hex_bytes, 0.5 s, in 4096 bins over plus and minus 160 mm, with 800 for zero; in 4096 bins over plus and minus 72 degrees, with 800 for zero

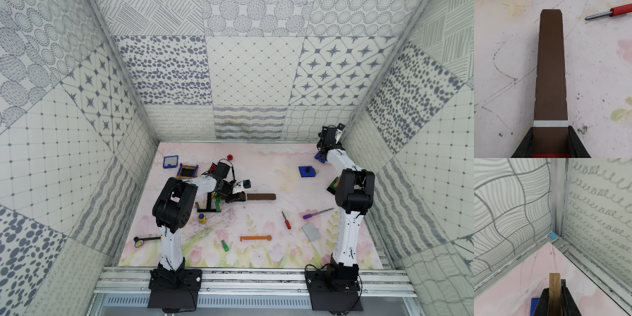R 516 761 710, 58 49 65, 74 1 -67, 11. L 29 868 444, 72 70 0, 1 -1 -100, 30. Camera 906, 0 78 62, 100 0 0

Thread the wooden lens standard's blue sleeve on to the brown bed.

81680E8087FA80B804FFF7FB8037FD8047FE7FFFFF
